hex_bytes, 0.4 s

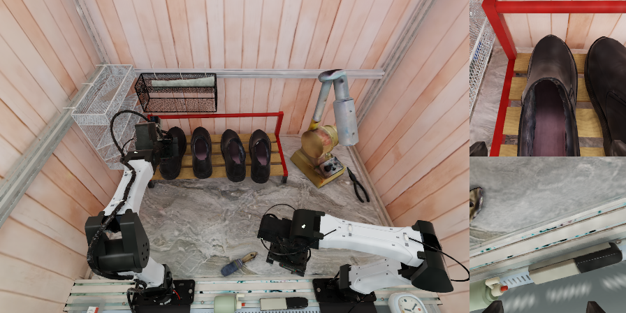R 155 739 170, -7 98 -16, 93 0 -36, 61. L -273 632 579, -7 60 80, 100 1 8, 91. Camera 871, 1 77 64, 100 -1 0

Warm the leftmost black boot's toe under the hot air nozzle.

80080080080080080058D8078037F0800800800011
